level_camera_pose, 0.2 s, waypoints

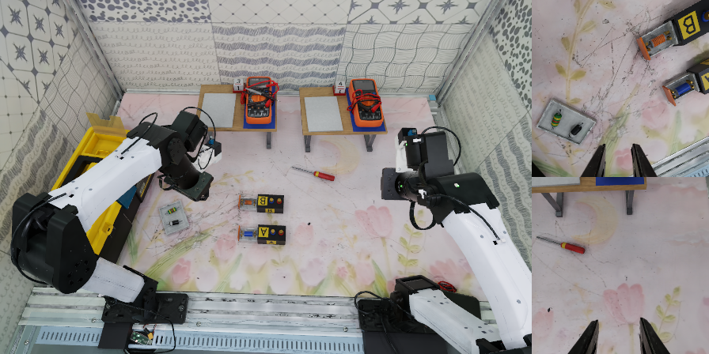R 284 650 391, 2 81 58, 100 -1 -3, 36. L -175 718 400, 16 99 7, 85 -10 -52, 24. Camera 863, -1 85 53, 100 2 0
R571663348502581558600499497036 L456680350516599507585490448024

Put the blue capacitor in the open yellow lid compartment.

L469691344508600503548499412024
